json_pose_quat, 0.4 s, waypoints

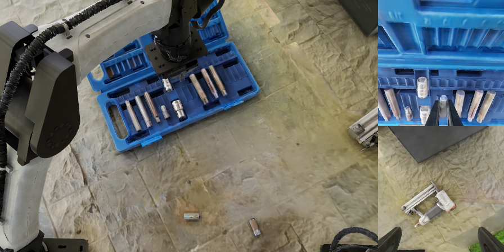R 277 -482 322, 48 -2 -87, -3 -100 1, 94. L 362 50 58, 1 -1 -100, 45 -89 1, 10. Camera -1 -2 716, 35 4 -94, 2 -100 -4
{"right": {"position": [0.277, -0.482, 0.322], "rotation": [0.007, 0.968, -0.011, 0.250], "gripper": 0.094}, "left": {"position": [0.362, 0.050, 0.058], "rotation": [0.004, 0.973, 0.231, 0.003], "gripper": 0.010}}

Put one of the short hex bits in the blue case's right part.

{"right": {"position": [0.277, -0.481, 0.322]}, "left": {"position": [0.356, 0.042, 0.048], "rotation": [0.009, 0.976, 0.219, -0.004], "gripper": 0.000}}
